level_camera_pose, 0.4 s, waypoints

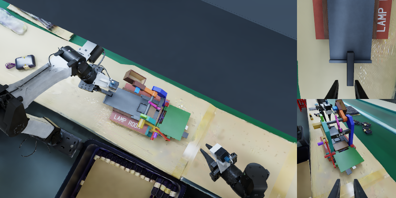R 194 849 64, -58 41 71, 78 0 63, 23. L -195 949 322, 25 97 -8, -38 2 -92, 29. Camera 1053, 0 96 27, 100 0 0
R549712266442541571578500563023 L451737331525597492462502408029

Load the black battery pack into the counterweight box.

R548712266442540571578500563023 L413732343494600495486494401086
